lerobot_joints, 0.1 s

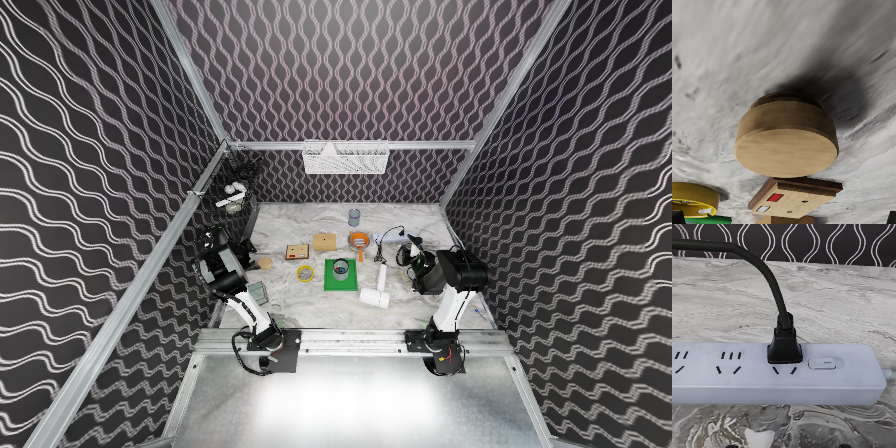R joints 2 110 20 74 -2 0, 400 -286 54, 96 6 -27, 7 -100 1, 44. L joints 35 109 82 -68 25 -79, 313 434 85, 17 -38 -91, 91 42 0, 92. Camera -126 58 887, 63 1 -78, 1 -100 -1
{"right_j1.pos": 1.6, "right_j2.pos": 109.8, "right_j3.pos": 20.0, "right_j4.pos": 73.8, "right_j5.pos": -2.2, "right_j6.pos": -0.2, "right_grip.pos": 48, "left_j1.pos": 35.3, "left_j2.pos": 109.1, "left_j3.pos": 82.1, "left_j4.pos": -67.8, "left_j5.pos": 25.0, "left_j6.pos": -79.0, "left_grip.pos": 99}

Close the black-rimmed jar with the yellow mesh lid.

{"right_j1.pos": 1.6, "right_j2.pos": 109.9, "right_j3.pos": 20.1, "right_j4.pos": 74.7, "right_j5.pos": -2.2, "right_j6.pos": -0.2, "right_grip.pos": 48, "left_j1.pos": 35.3, "left_j2.pos": 109.1, "left_j3.pos": 82.1, "left_j4.pos": -67.8, "left_j5.pos": 25.0, "left_j6.pos": -79.0, "left_grip.pos": 100}
